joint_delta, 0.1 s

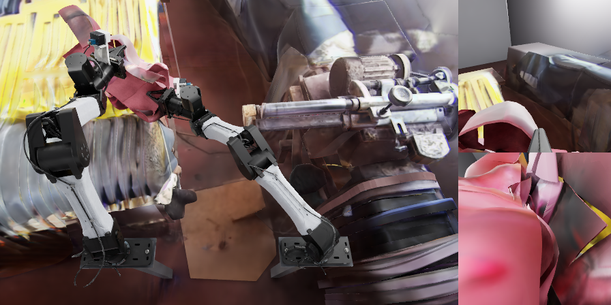R joints 40 168 133 32 -25 91, 523 241 80, 42 91 -4, -6 -1 -100, 19. L joints 10 118 77 40 33 2, 592 300 233, 92 -39 -3, -39 -92 -2, 0. Camera -123 -27 887, 46 -1 -89, -1 -100 1

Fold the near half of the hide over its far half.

R496509497518473451481 L465562591431455497500
